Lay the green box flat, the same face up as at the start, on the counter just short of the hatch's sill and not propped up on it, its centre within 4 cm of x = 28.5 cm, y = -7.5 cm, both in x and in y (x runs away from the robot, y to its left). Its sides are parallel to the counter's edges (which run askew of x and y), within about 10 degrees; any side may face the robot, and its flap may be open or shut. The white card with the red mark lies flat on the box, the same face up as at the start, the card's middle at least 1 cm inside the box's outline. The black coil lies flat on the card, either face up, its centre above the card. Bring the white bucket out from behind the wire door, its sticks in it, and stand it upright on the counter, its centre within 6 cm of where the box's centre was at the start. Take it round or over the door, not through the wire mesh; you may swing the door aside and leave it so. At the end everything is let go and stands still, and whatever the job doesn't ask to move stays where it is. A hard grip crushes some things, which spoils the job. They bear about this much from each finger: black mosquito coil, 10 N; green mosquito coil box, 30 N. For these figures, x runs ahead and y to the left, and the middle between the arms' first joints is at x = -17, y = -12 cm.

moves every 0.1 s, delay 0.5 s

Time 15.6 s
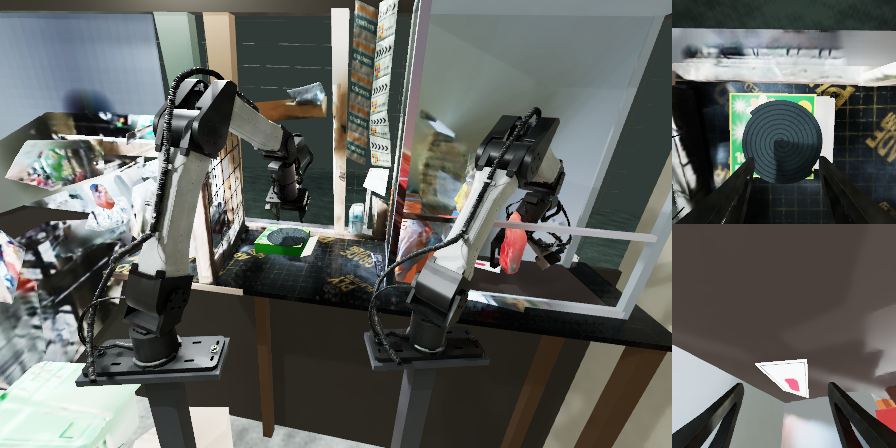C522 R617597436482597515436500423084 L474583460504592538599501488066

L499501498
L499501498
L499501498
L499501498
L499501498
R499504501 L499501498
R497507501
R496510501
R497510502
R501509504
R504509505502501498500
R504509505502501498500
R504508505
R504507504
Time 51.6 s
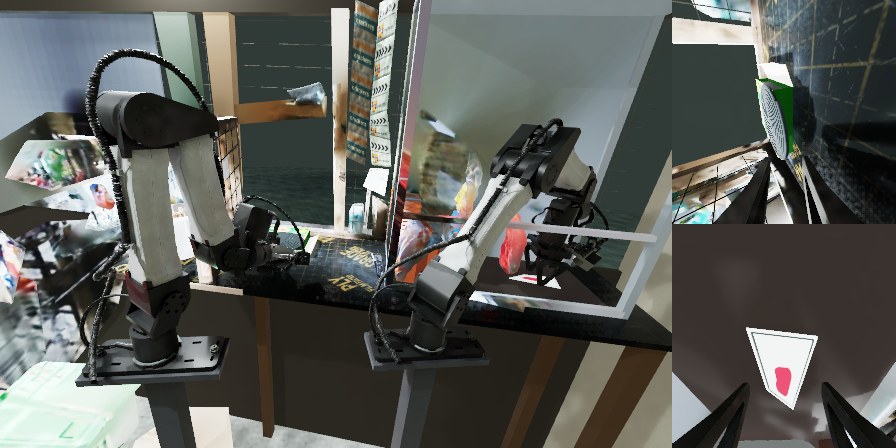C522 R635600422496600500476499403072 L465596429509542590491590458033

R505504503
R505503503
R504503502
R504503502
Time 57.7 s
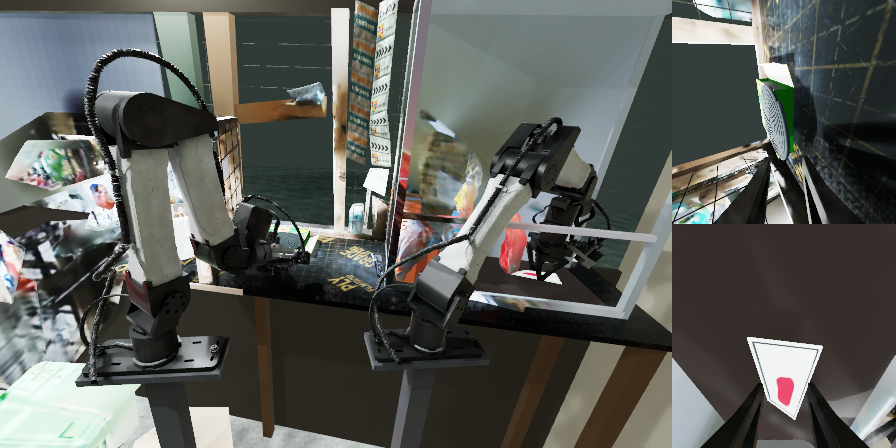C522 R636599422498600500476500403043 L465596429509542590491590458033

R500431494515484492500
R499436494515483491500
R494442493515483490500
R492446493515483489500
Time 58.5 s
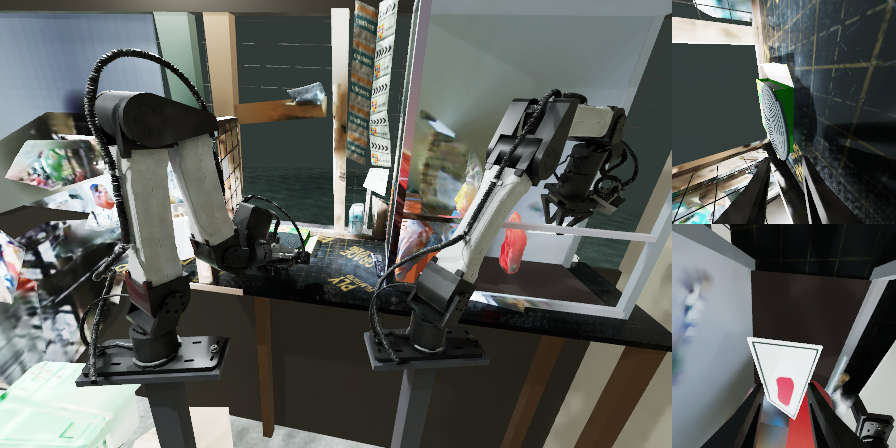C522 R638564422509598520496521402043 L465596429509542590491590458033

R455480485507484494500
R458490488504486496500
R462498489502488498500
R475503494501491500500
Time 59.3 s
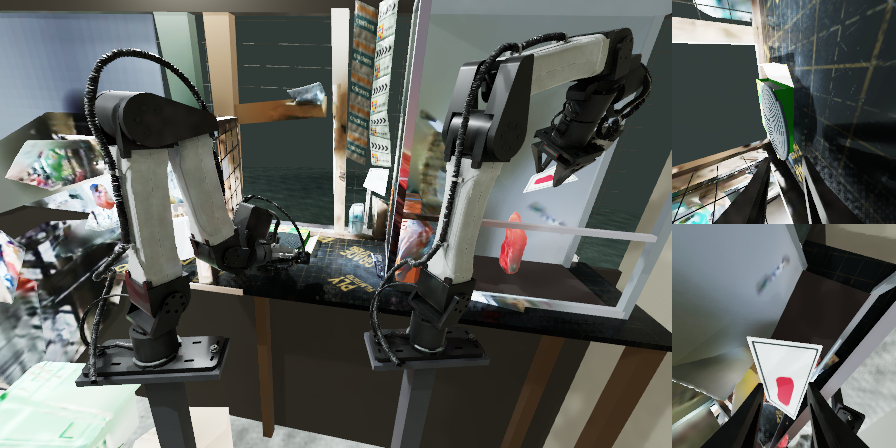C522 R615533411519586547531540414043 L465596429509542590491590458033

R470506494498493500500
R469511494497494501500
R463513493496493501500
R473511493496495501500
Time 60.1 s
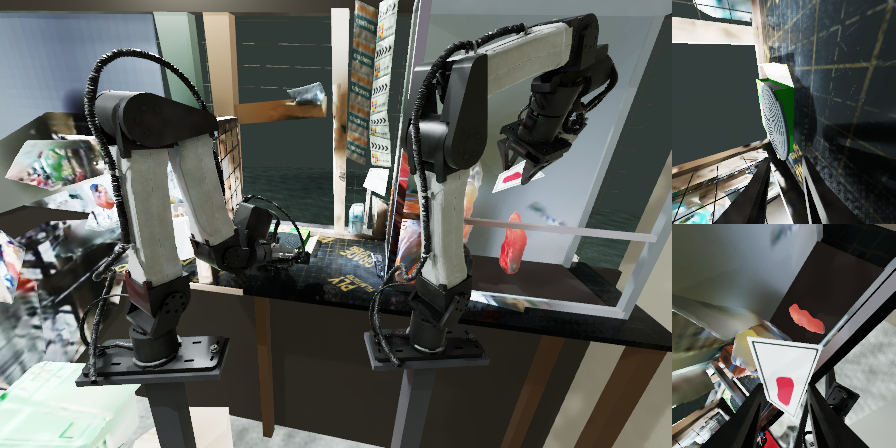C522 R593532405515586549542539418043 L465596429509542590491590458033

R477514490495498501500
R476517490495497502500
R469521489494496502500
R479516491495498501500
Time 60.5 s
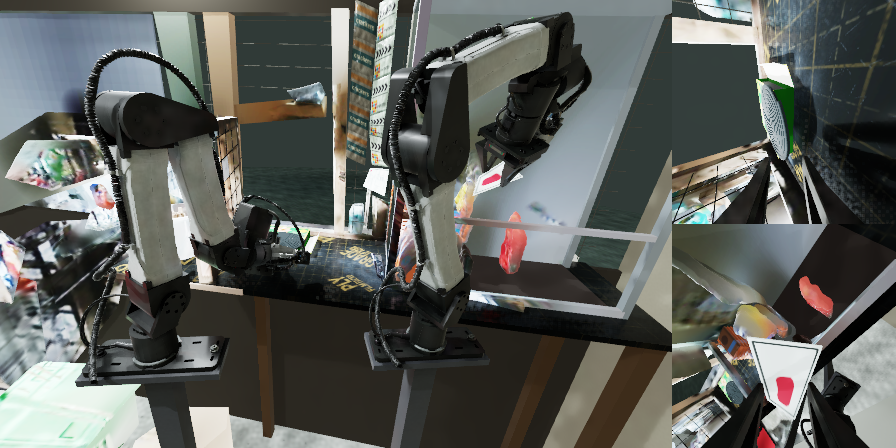C522 R581533402513586549548538421043 L465596429509542590491590458033

R480516491495498502500
R479519490495497503500
R472523489494494504500
R469524487494492504500
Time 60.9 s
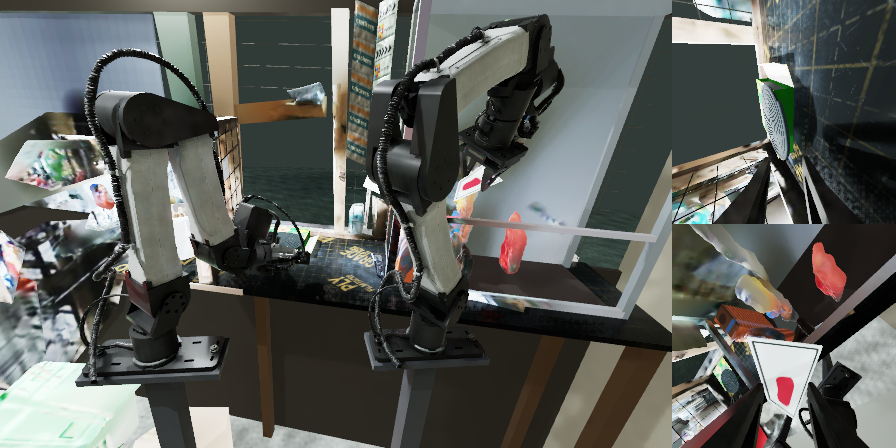C522 R570535398510587548554536424043 L465596429509542590491590458033

R469524486495492504500
R472524486495493504500
R473524485494492505500
R474525486494491506500
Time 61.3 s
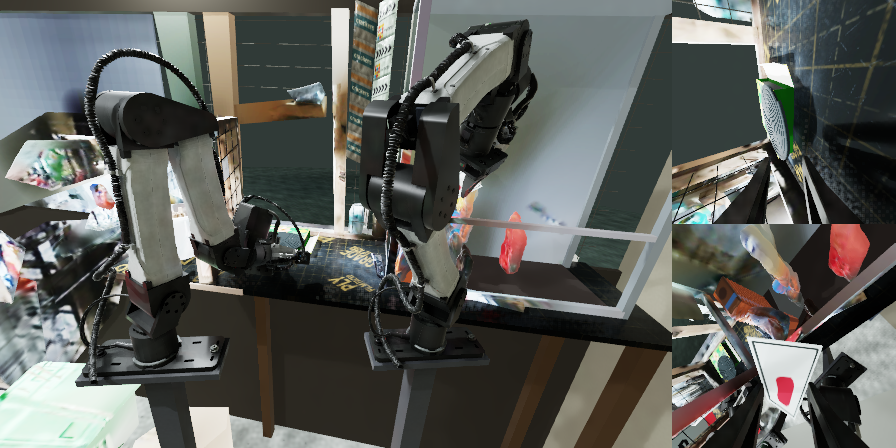C522 R559538394506587548560536428043 L465596429509542590491590458033

R481520490494494505500
R480518489494492506500
R478517490494490506500
R475517486494485507500
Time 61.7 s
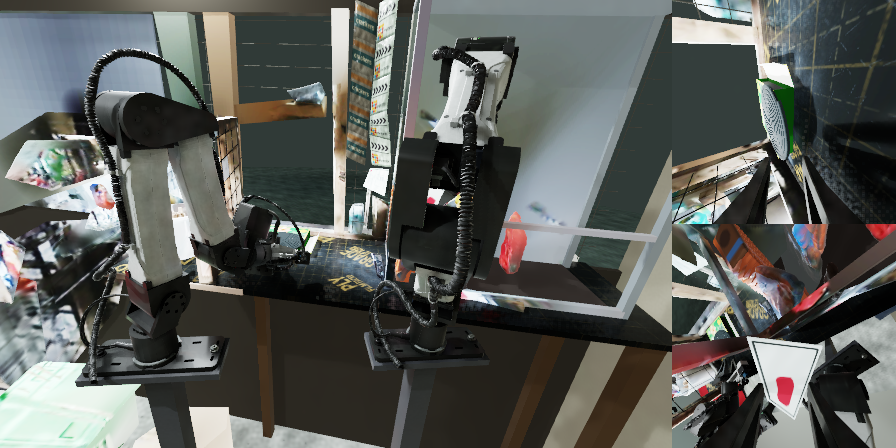C522 R546544388495588548570538439043 L465596429509542590491590458033

R474515486494484507500
R477510490495486507500
R476508491496484506500
R476505497499484505500
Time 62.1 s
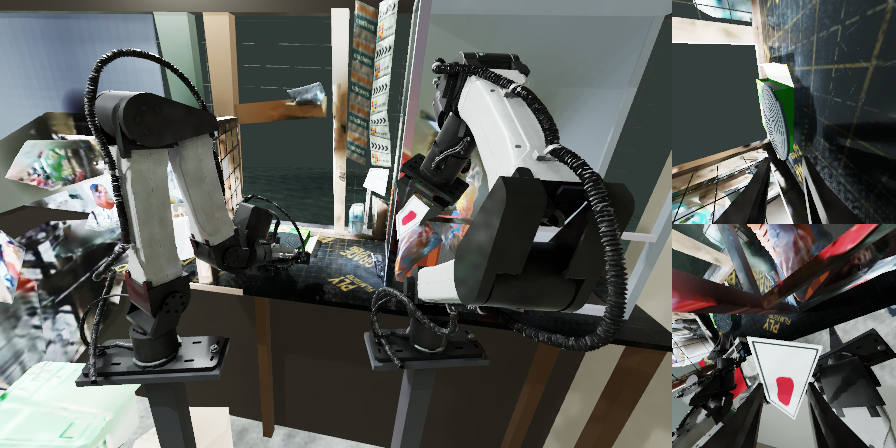C522 R537549382481589542577541450043 L465596429509542590491590458033

R475504500501482505500
R473502509505483504500
R471501516508483504500
R465500526513481502500
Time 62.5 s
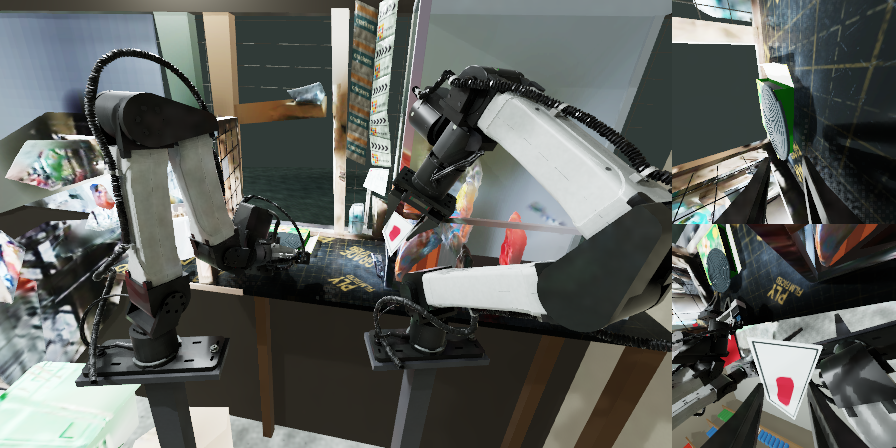C522 R530553374465589529584543468043 L465596429509542590491590458033

R462500535516481500500
R460501545518483498500
R462502553521486496500
R469501547519490497500
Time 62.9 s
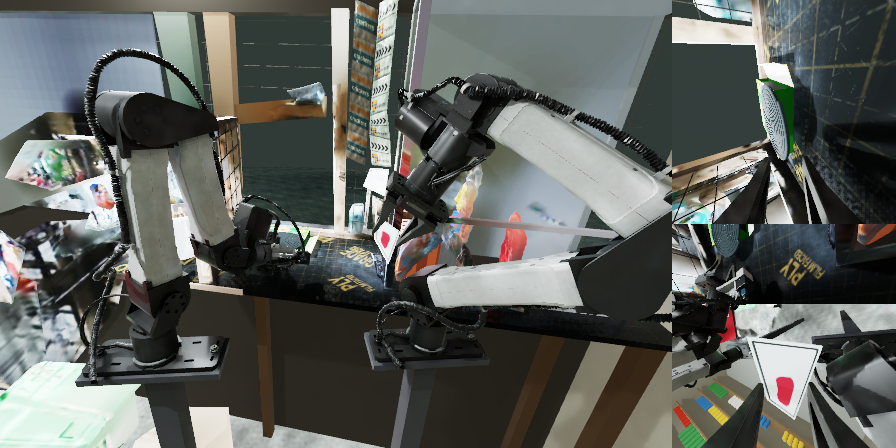C522 R524554370457588520588546487043 L465596429509542590491590458033

R472502549519492496500
R474502553520493495500
R474504557520494494500
R476508561519494492500
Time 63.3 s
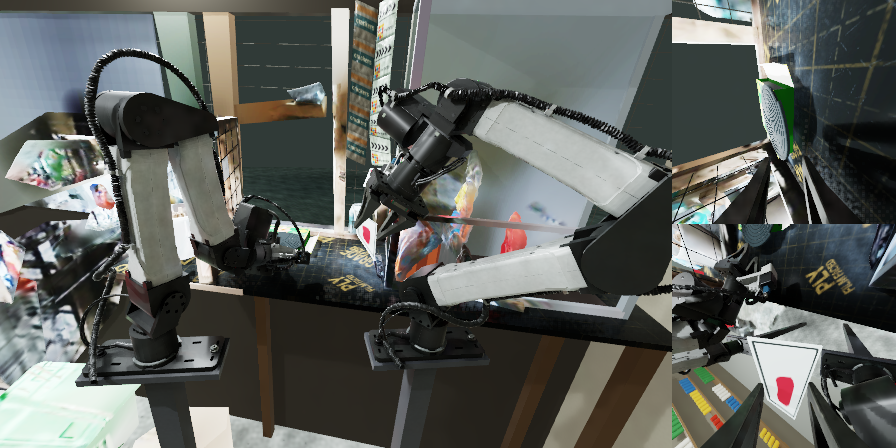C522 R516554376452586520588547508043 L465596429509542590491590458033

R479509559517495491500
R482509554516495492500
R486507544514496494500
R488504539513497495500
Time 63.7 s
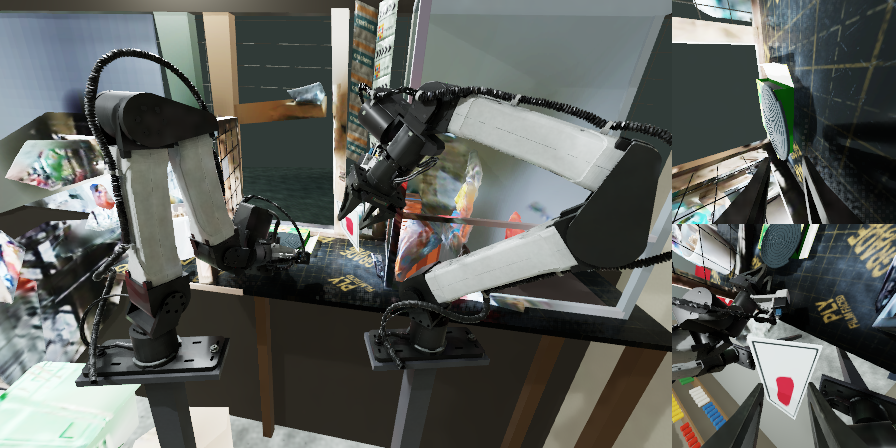C522 R509554386453584527588542523043 L465596429509542590491590458033

R491502535512498496500
R492504534510499496500
R493504531509500497500
R495503524506500497500
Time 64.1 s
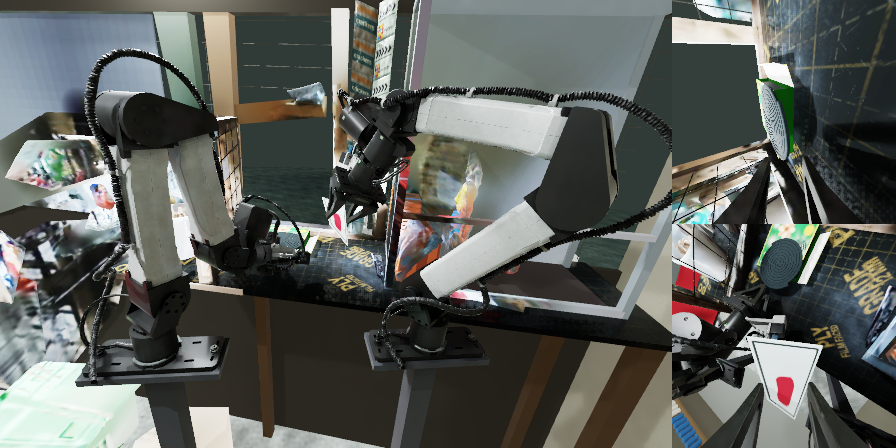C522 R504557399459585533590531532043 L465596429509542590491590458033

R497504516504500497500
R498506512502500497500
R500506509501500497500
R500507507500500497500
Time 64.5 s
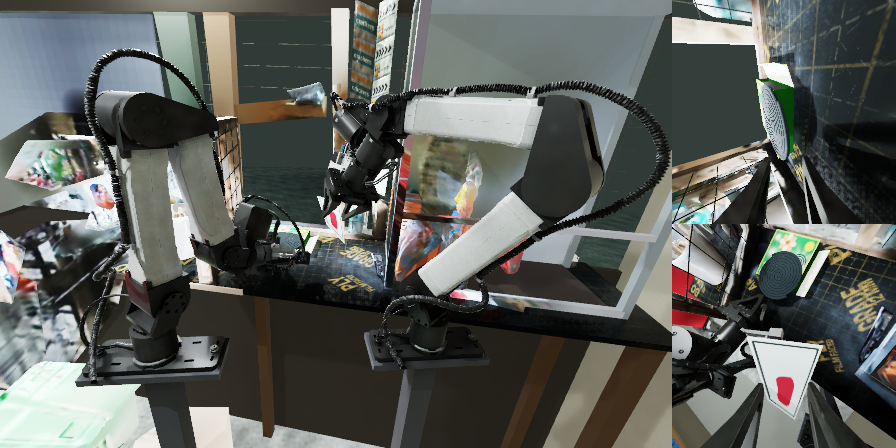C522 R502558404461584537590526536043 L465596429509542590491590458033

R500507508500500497500
R500506508500501497500
R500506508
R499506509
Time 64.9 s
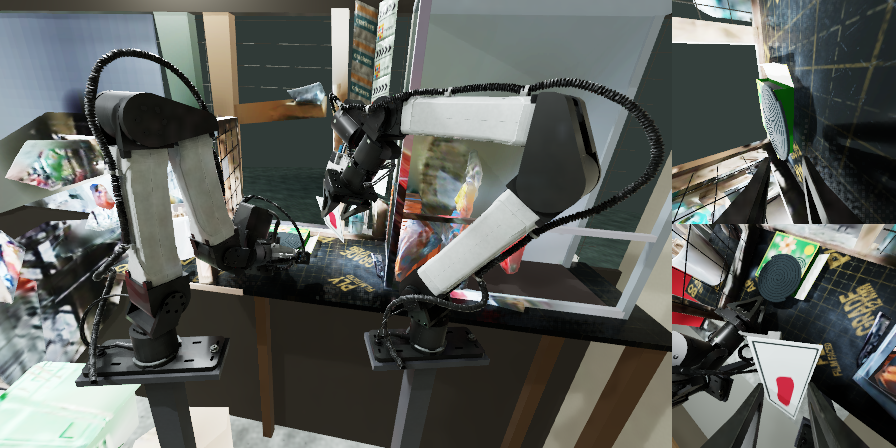C522 R502559406461584537589525537043 L465596429509542590491590458033

R499506509
R499504509
R499501508
R499499506
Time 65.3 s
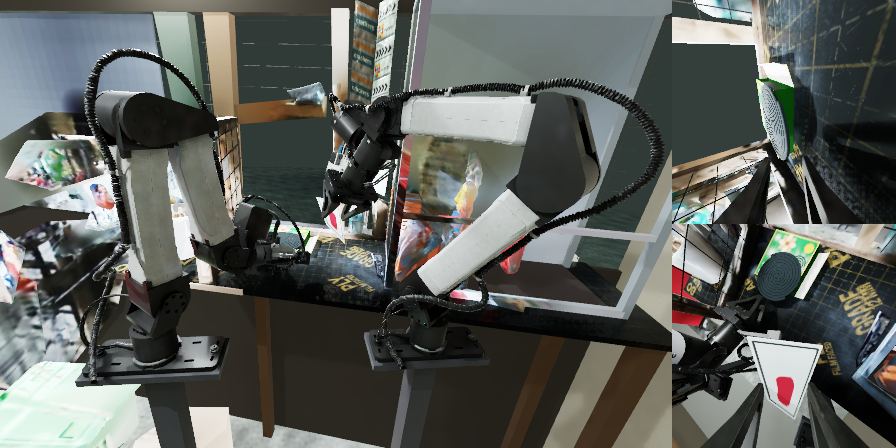C522 R502559405462585537589524538043 L465596429509542590491590458033

R498498505
R499498504
R499499502
hold
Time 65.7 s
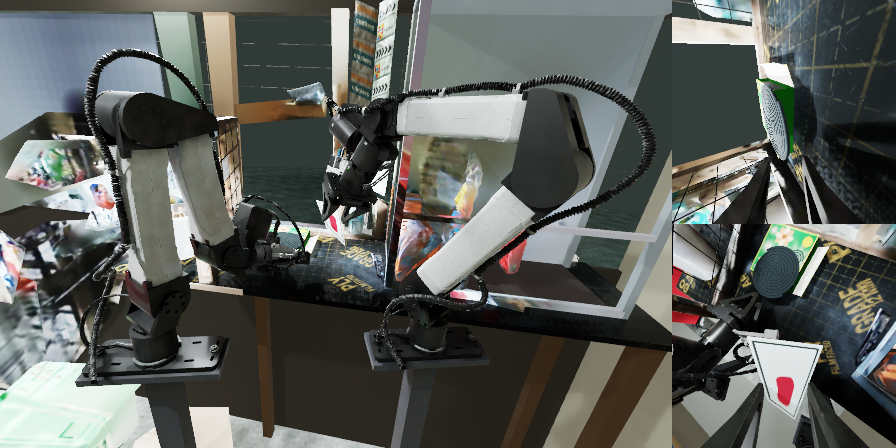C522 R502561406464587535590523537043 L465596429509542590491590458033

hold
hold
hold
L503500506502500498500
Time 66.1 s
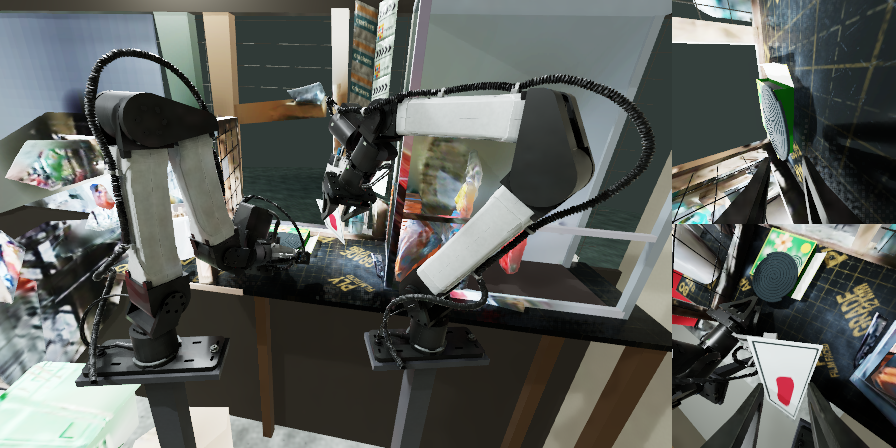C522 R502561407464586537590522537043 L465596429509542590491590458033

L506499512504501497500
L507503517503501497500
L508505519501502498500
L505504521
L503505522500501500500
L503507521
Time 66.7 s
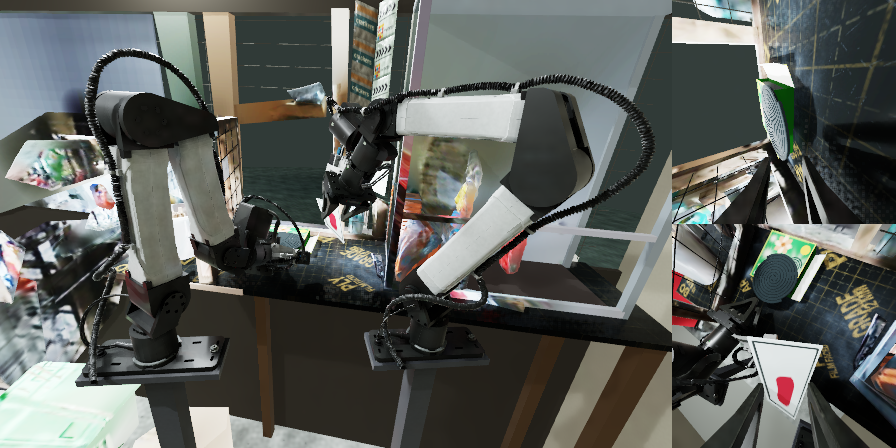C522 R502560408464585537590522537043 L465596429509542590491591459033

L503507521
L500507515
L498507510499501502500
L497507504
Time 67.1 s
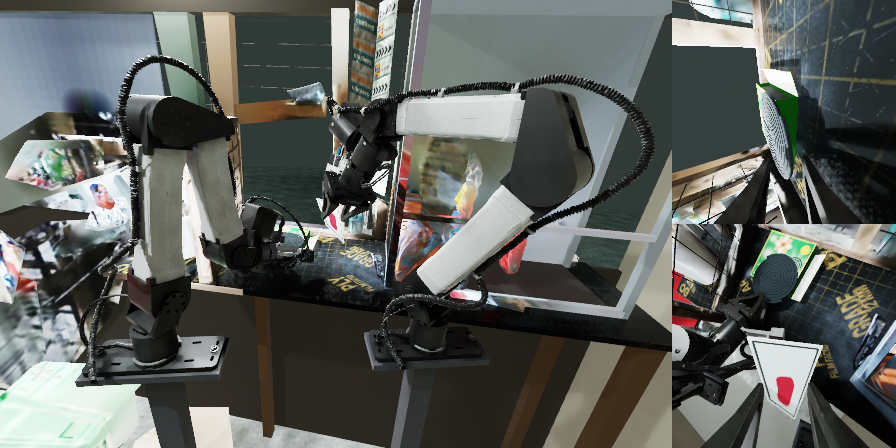C522 R502560408464585537590522537043 L467598435510542590493591459033

L498507502499500502500
L497507501497500503500
L496507500496500503500
L495504498494500504500
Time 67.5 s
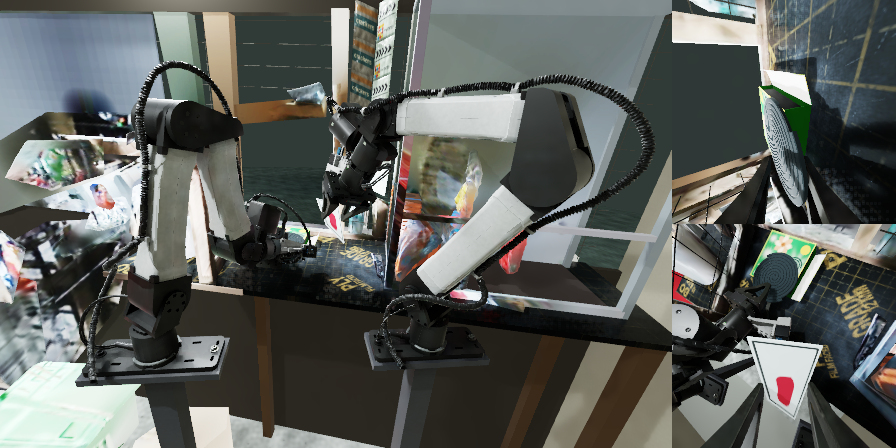C522 R502560408464585537590522537043 L468598441510541591493591459033

L494500496493500505500
L494492498493500505489
L495489501494500504489
L496489504494500504485
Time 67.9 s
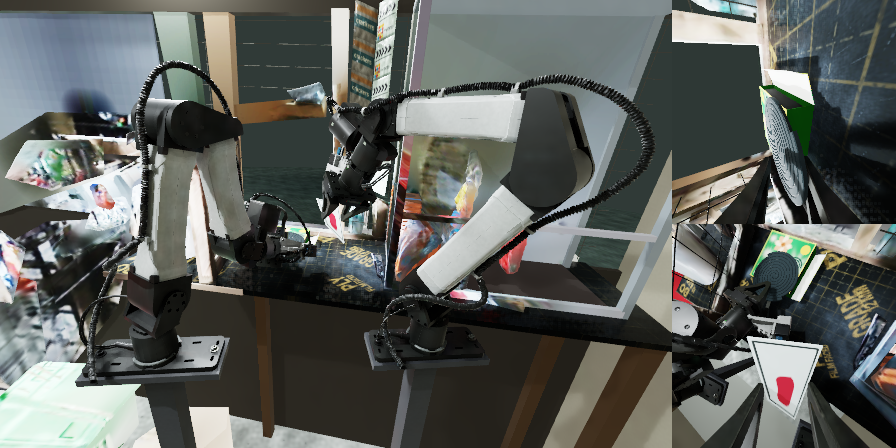C522 R502560408464585537590522537043 L468598441510541590493591459033

L497490506494500503490
L498489508496501502495
L498487509499501501500
L499489507501501500500
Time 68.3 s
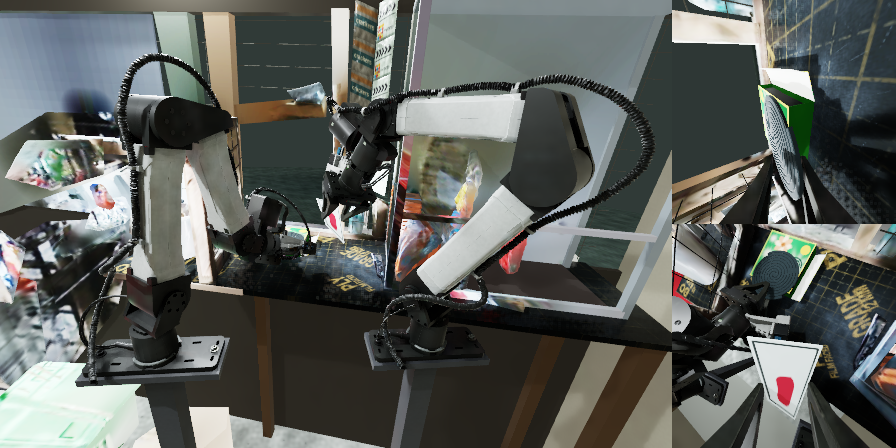C522 R502560408464585537590522537043 L468595441509545589491589456025

L499490506502500500500
L499492505503500500492
L499491505503500500492
L499491505
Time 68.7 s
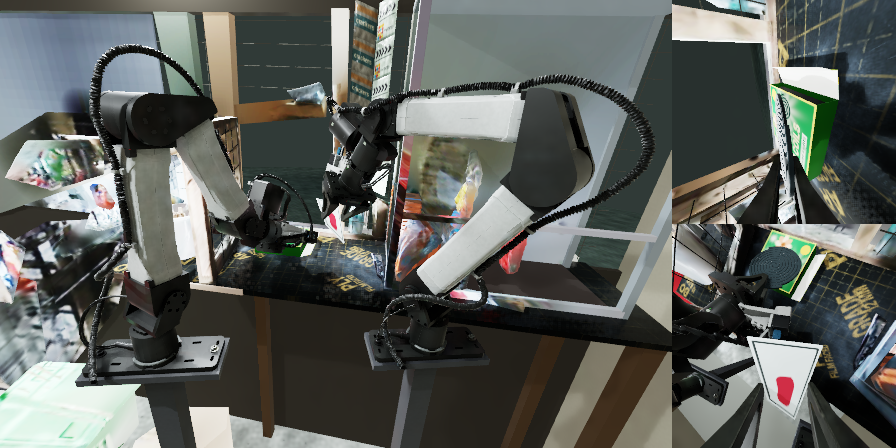C522 R502560408464585537590522537043 L468589444508546588490588454013

L499492504
L498492503
L498492503
L498492503
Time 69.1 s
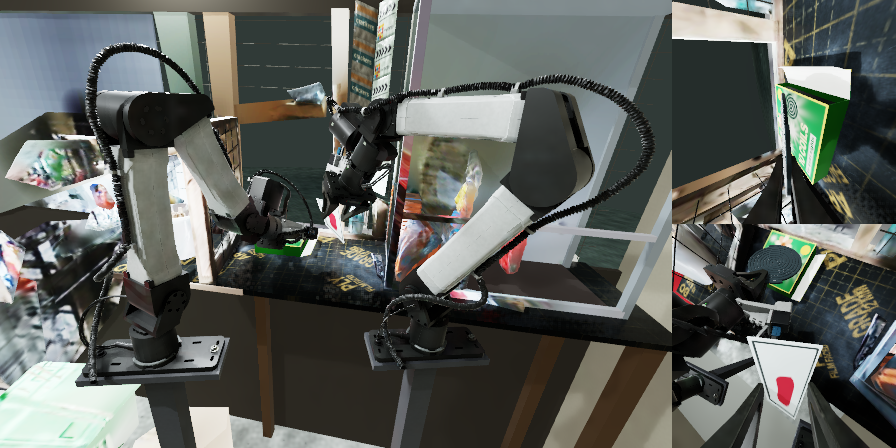C522 R502560408464585537590522537043 L468588445509545589491589455006

L498492503
L495493495497501502500
L493494487494502503500
L489498474490504503500
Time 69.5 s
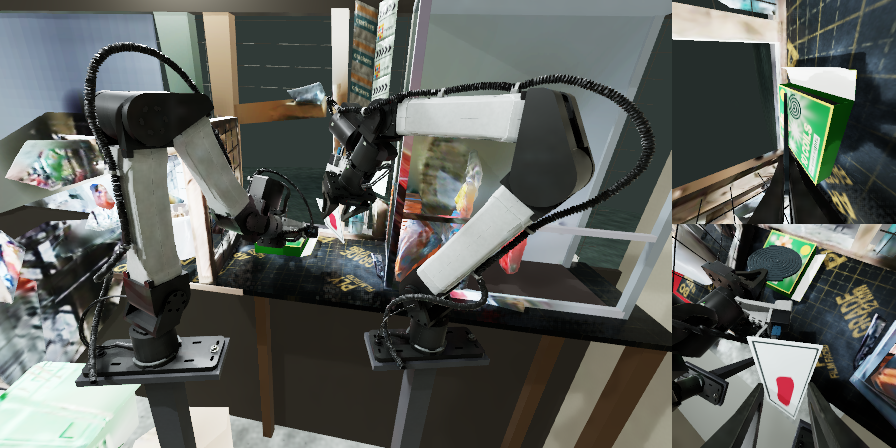C522 R502560408464585537590522537043 L468587445509545589491589456004

L486505464486506504500
L483516456482507505500
L480526449479508506500
L479530445478508507500
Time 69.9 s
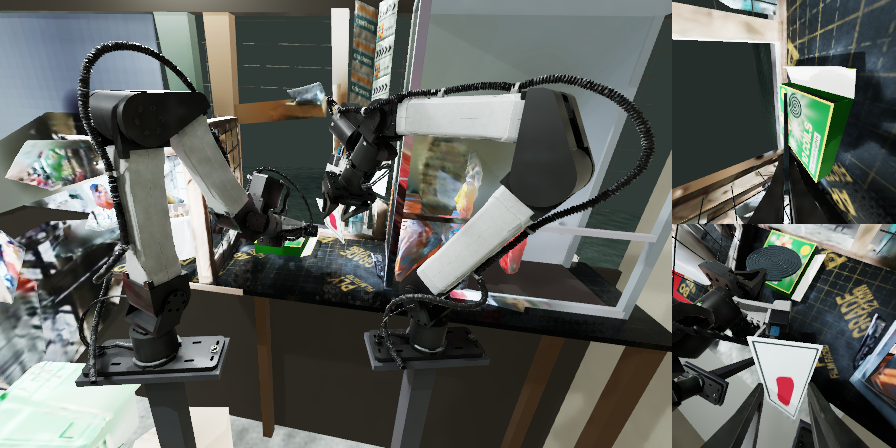C522 R502560408464585537590522537043 L468585444509545589491589455004

L480529447479507506500
R491504512500498499500 L481524448481507505500
R483506523501497498500 L480521449482507505500
R474507534503495498500 L480519448482507504500
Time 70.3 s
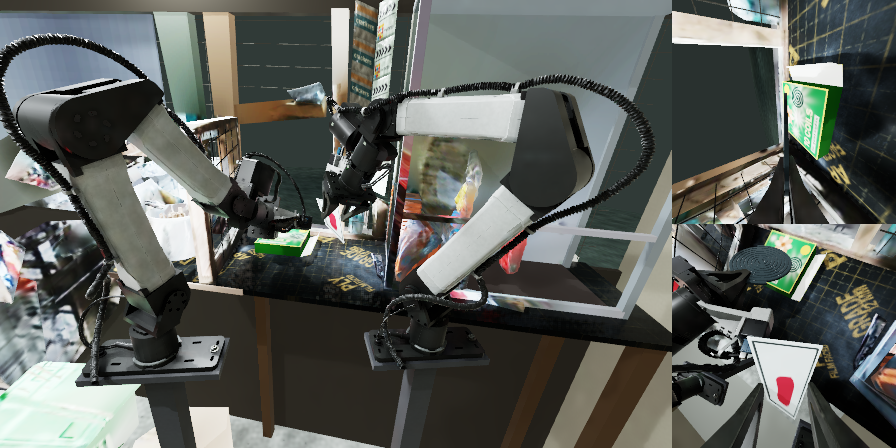C522 R502560408464585537590522537043 L465579436513550586489587451004

R476497533506495501500 L485521457484506504500
R475492537508495502500 L490520468487505504500
R473492540507495502500 L493517478491504503500
R471498543506494500500 L493511484494502502500
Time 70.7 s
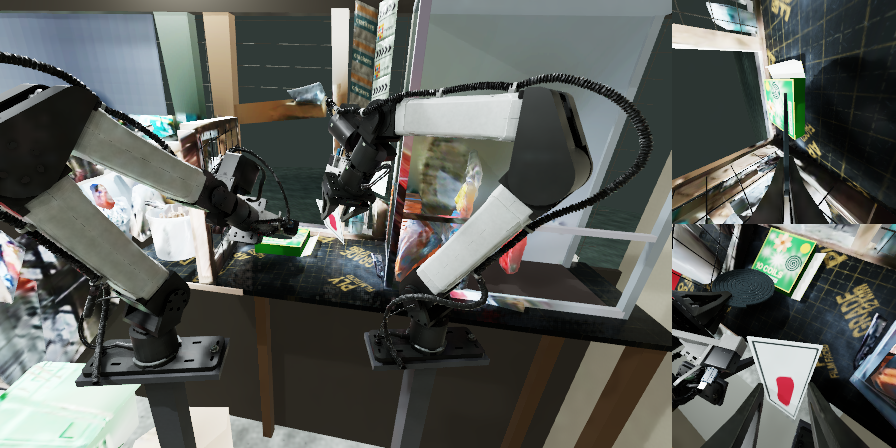C522 R502562408465587536591521537043 L460579423516560579485580442004

R472505543504493497500 L495499497502500500500
R473506542503493496500 L497492506506499500500
R476504539503493496500 L498491512508499499500
R477506538503493495500 L498492511507499500500
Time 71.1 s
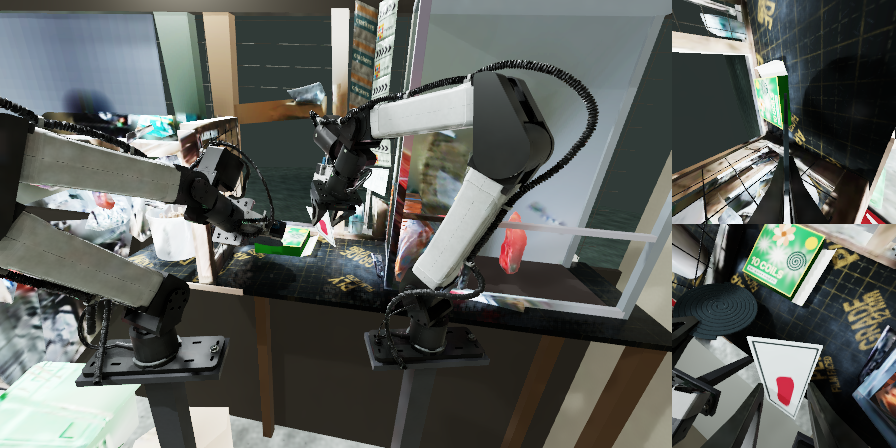C522 R496567416469589533590517539043 L456578414518565574482576438004

R479509538502493493500 L498495509506499500500
R482508534501494493500 L498499506504499501500
R484512534500494492500 L498501505503499501500
R487514531498494490500 L497502504
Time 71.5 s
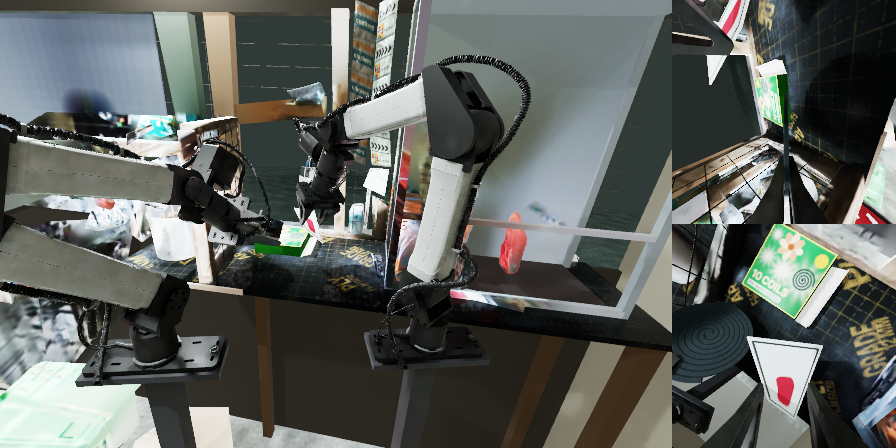C522 R488572427472591530589513544043 L455576413519563575482577439004

R489513529498494490500 L498502503
R490512525498495492500 L498503503
R494509519499495493500 L498503502
R495506517500496495500 L498503501
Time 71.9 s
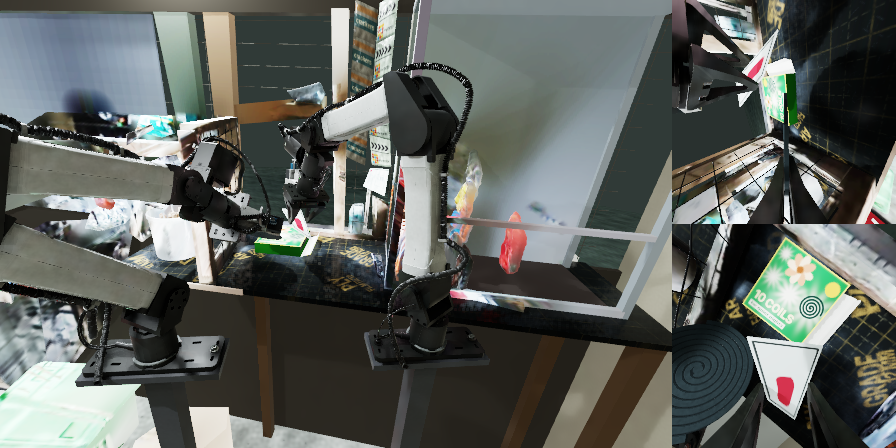C522 R479576437475593528586509549043 L455574415519560578483580442004

R497505516500497495500 L498502501
R498505513500497495500 L498502500
R499505512500498496500
R501505510499498496500
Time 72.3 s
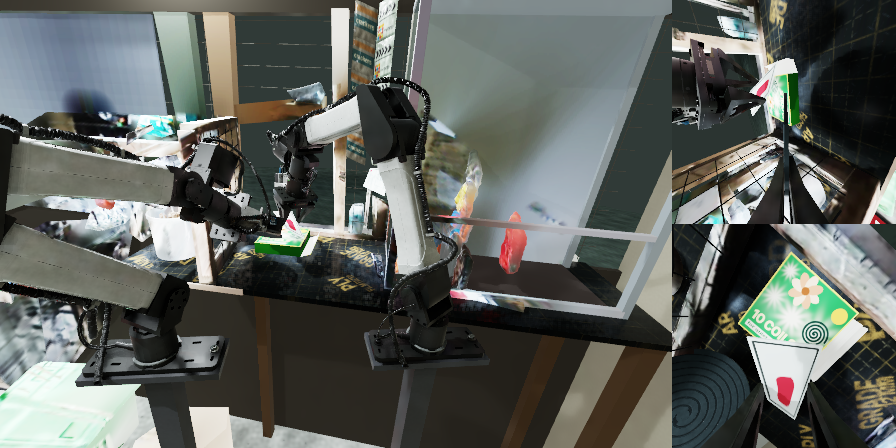C522 R473580446479594525584505554043 L455574415519559579483581444004

R501505509499498496500
R501505510500498496500
R501506509500499496500
R502505508500499496500
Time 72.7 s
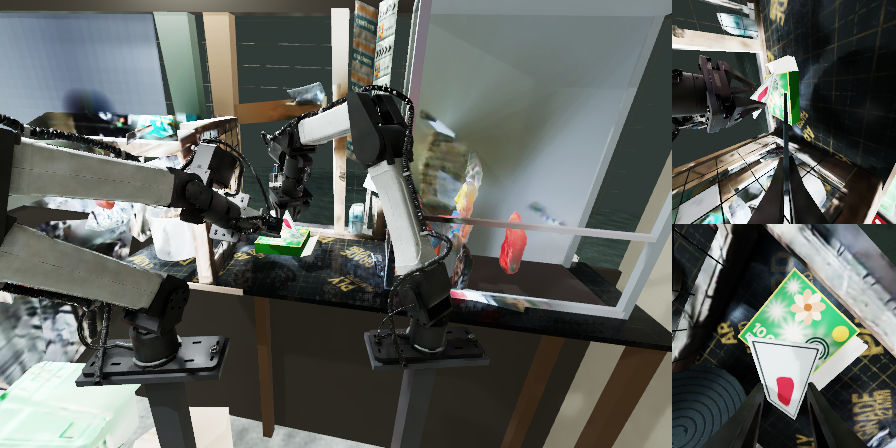C522 R470581451479595525583503556043 L455574416519558579483581444004

R503504506499499497500
R504503504499499497500
R505503503499499497500
R505504503
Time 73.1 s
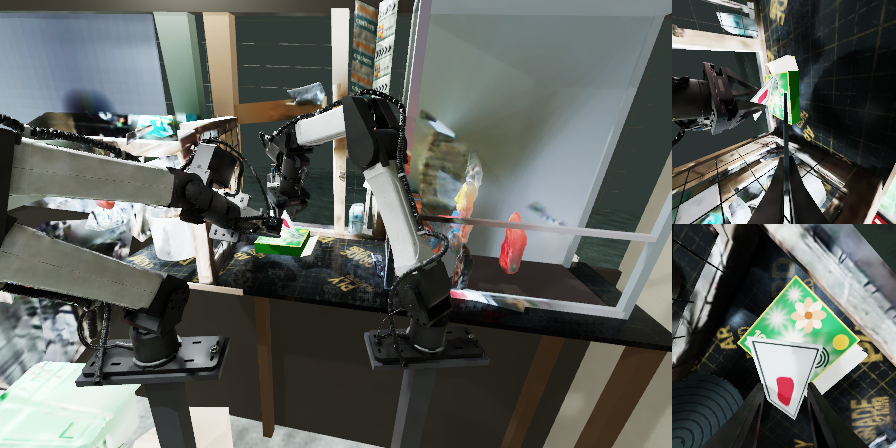C522 R468581453480595525582503557043 L455574416518558579483581444004

R504504503
R504504502
R503502501
R502500501
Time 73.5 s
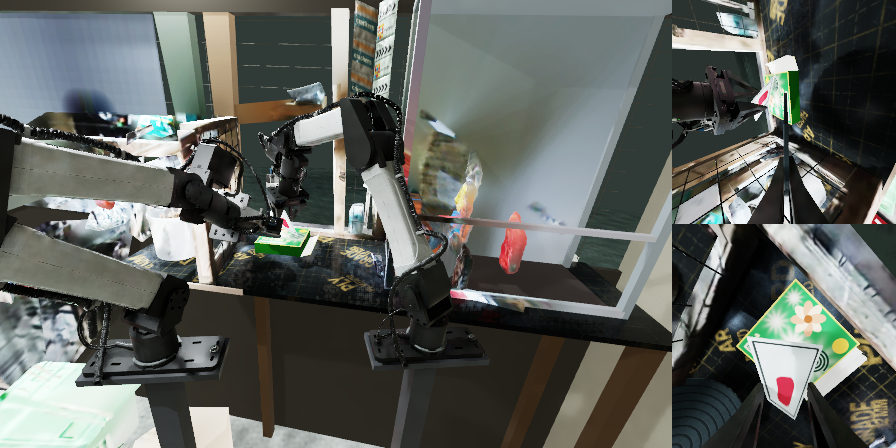C522 R467582454480595525582502558043 L455574416518558579483581444004

hold
hold
hold
hold
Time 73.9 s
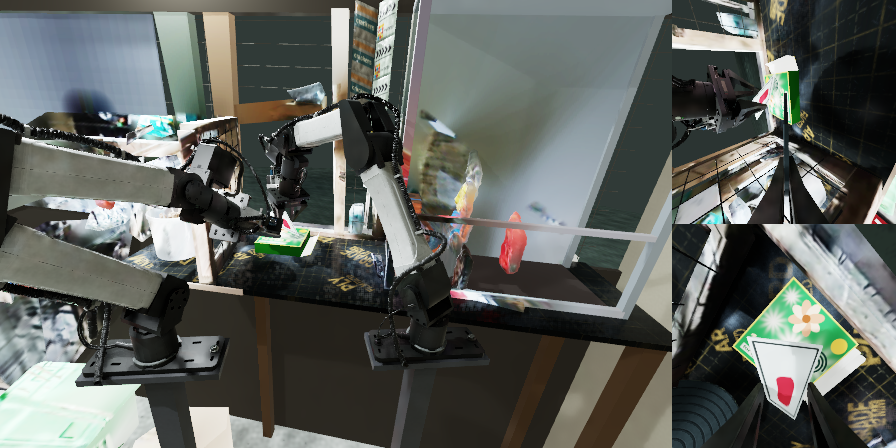C522 R468583454482595524581501558043 L455574416518558579483581444004

hold
R504507495494500496500
R508512490488500491500
R510519486483500487500
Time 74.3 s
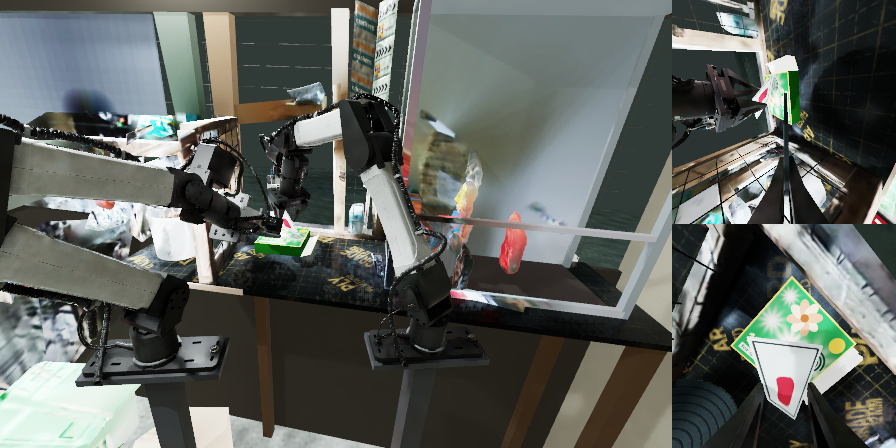C522 R469582455483596524581500558043 L455574416518558579483581444004

R514523481478500484500
R511523485482500487500
R507520490487500491500
R503517494492500495500
R497513501496500499500
R496511503
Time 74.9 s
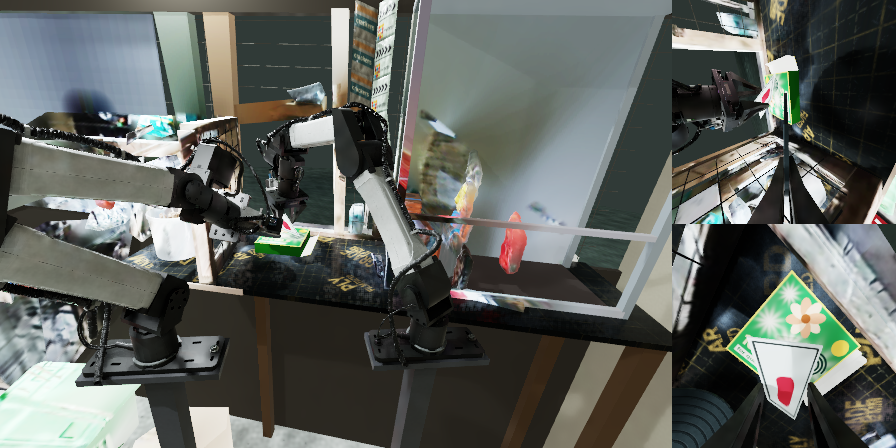C522 R468586455489598516581500558043 L455574416518558579483581444004

R496510502499500501500
R497507500
R497504500500500501500
R497503500
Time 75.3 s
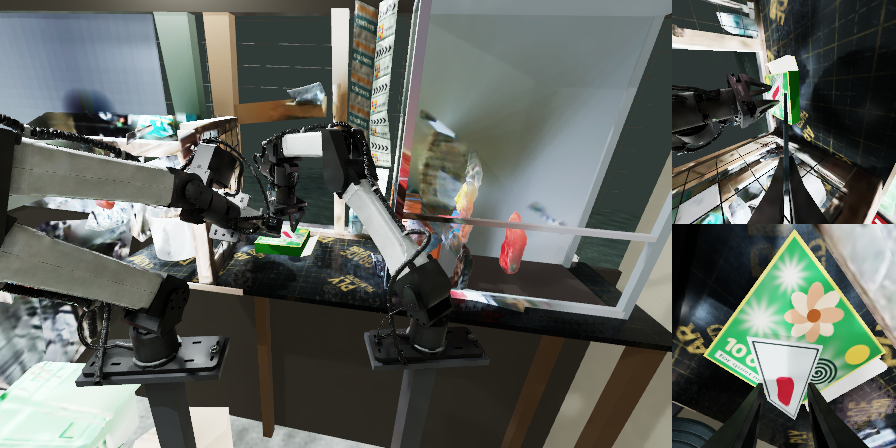C522 R469592455497600507581499558043 L455574416518558579483581444004

R496503501
R497503500500500501517
R497502500500500501517
R496498501501500503510
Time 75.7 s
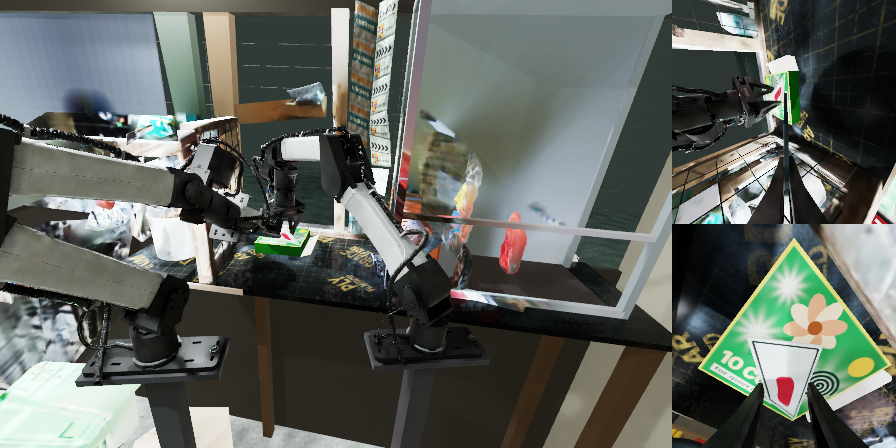C522 R468594457497600507581499558043 L455574416518558579483581444004

R495494502503500504500
R494484503507499507500
R494472504511499510500
R497454499516498514500
R498441495519497516500
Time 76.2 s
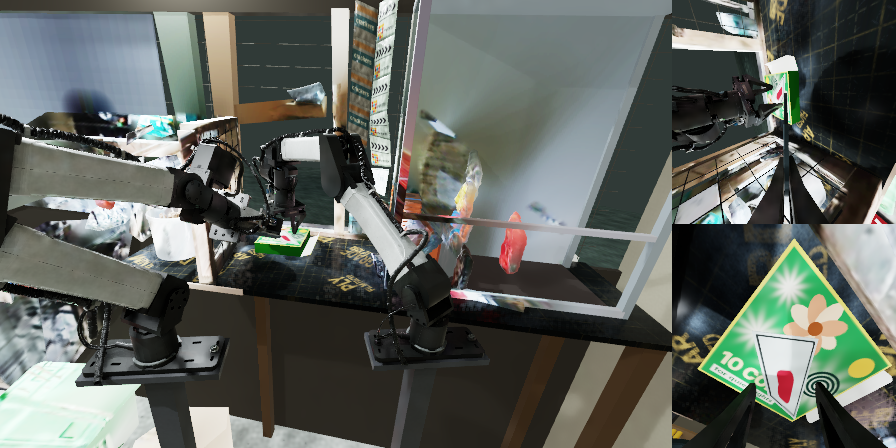C522 R468594457497600507581499558059 L455574416518558579483581444004

R496445498517498514500
R497448495515497514500
R503459486512497511500
R512467472508496508500
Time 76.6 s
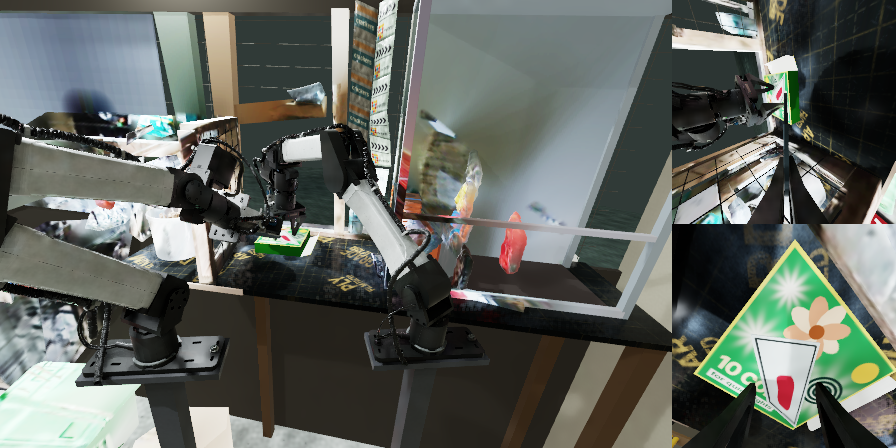C522 R468595456495599509581499558060 L455574416518558579483581444004

R514465469508496508500
R513462470508496508500
R515464468507496508500
R516468466506496507500
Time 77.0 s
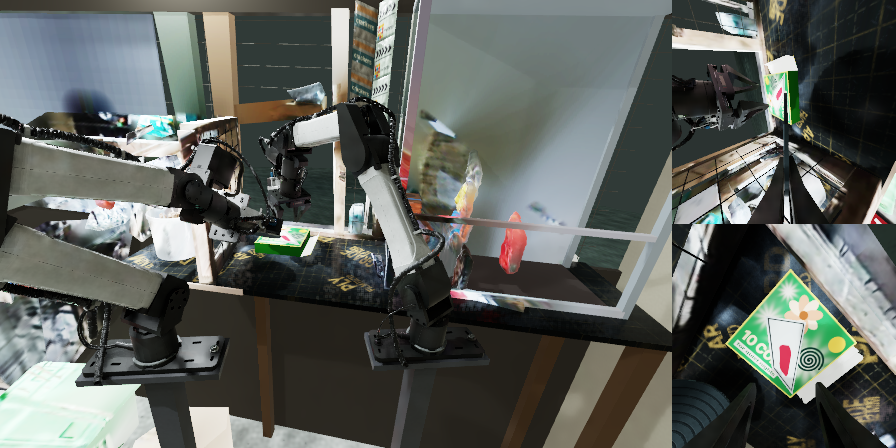C522 R470583454485597521581500559060 L455574416518558579483581444004

R517471463505496506500
R516472462504496506500
R516473461504495506500
R518476458503495505500
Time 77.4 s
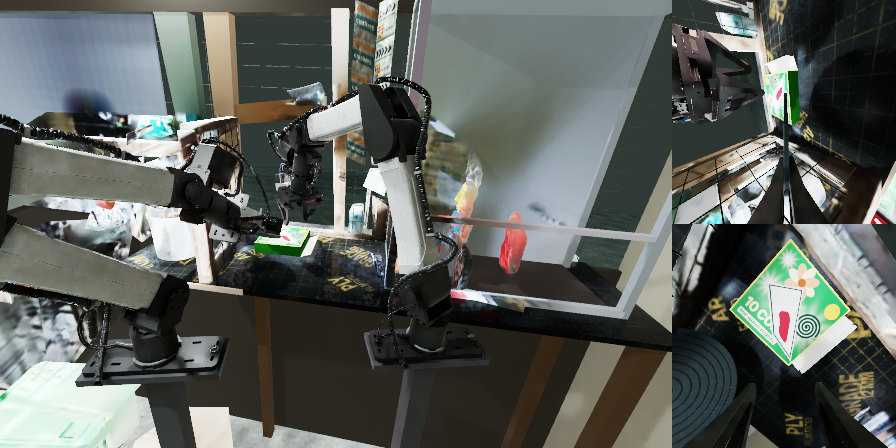C522 R478578444483596524580499561060 L455574416518558579483581444004

R519479456502495504500
R521481454500494503500 L503494512505498498500
R522484453499493503500 L506487523510496497500
R523486453499493502500 L508480532515495496500
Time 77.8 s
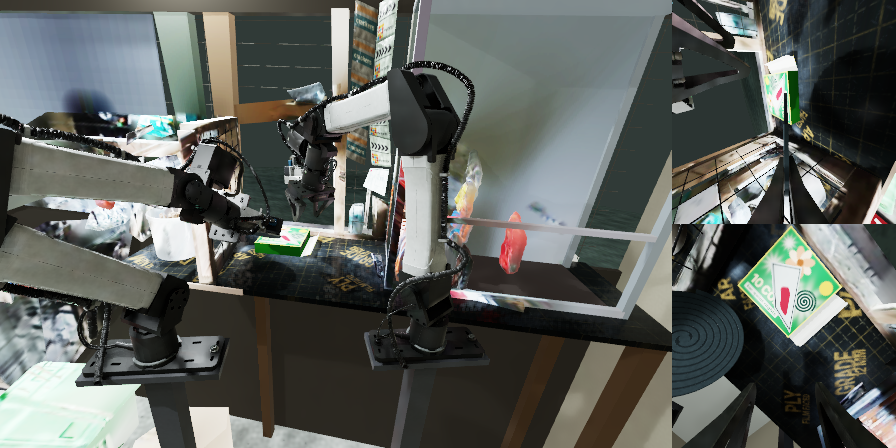C522 R486571434480594527579499562060 L455574416518558579483581444004

R523489450498492502500 L511475539519494494500
R522491449497491501500 L513470542522494492500
R522494449496491501500 L515466543524494491500
R522496448495490501500 L516469541522494491500
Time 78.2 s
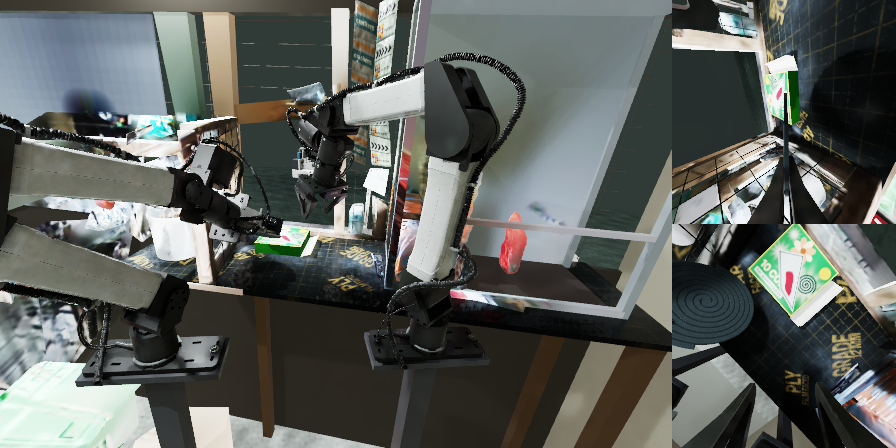C522 R493565424477593529577499564060 L455574416518558579483581444004

R523498447495490500500 L516472538521494491500
R523499447495489500500 L516473536520494491500
R524500447495489500500 L516476534517495492500
R525501448495489500500 L517478533515496492500
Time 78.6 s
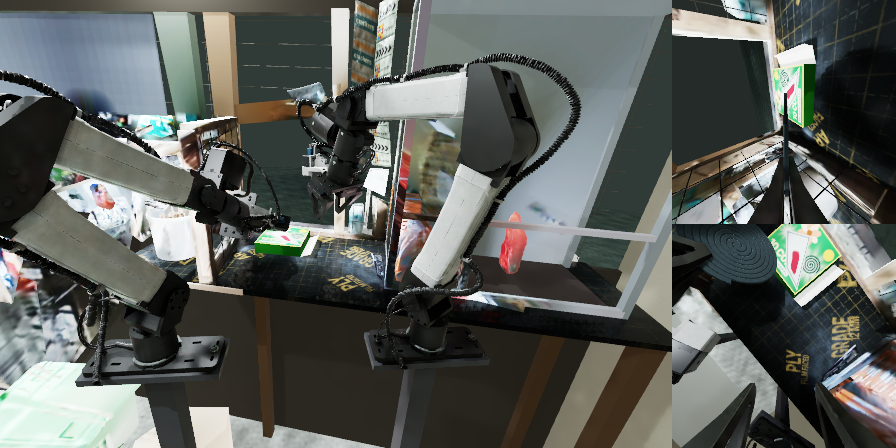C522 R500561413476593528573498568060 L456574426513552585486585450004

R525502449495489499500 L518478532514496493500
R520503458495490499500 L516475527514497493500
R518503462496491500500 L515480518509499494500
R516504466497492500500 L512486512506500495500
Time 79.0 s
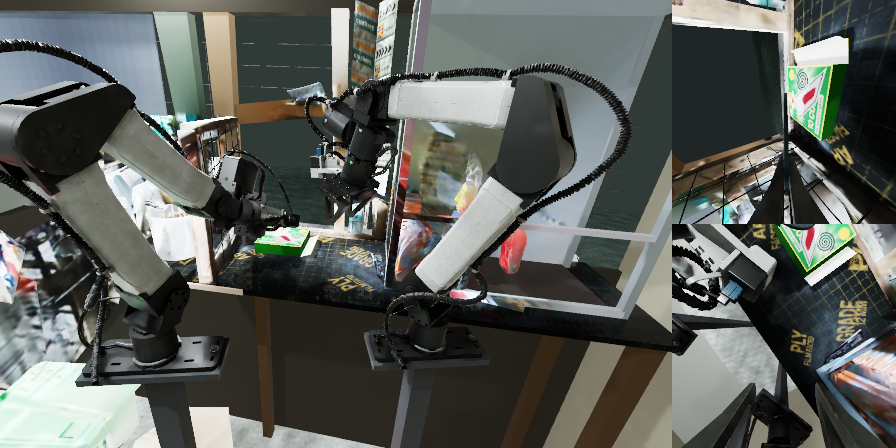C522 R507559401475594525568498573060 L459576436510544589489590457004

R514503467498492501500 L512491509503501496500
R513503471498494501500 L512495507501502497500
R512503477498496500500 L513495506501502497500
R511505481498498500500 L513495505501502497500
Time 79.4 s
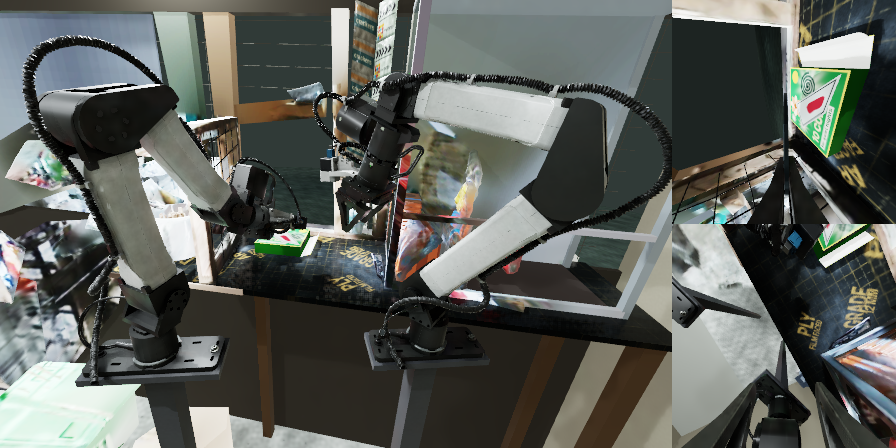C522 R514557389474594522561498579060 L461579443507541591491591460004

R511505483 L513497504500502498500
R509504487 L512496504500502498500
R507503489500500502500 L511494504501502498500
R505501490501499504500 L511492505502502497500
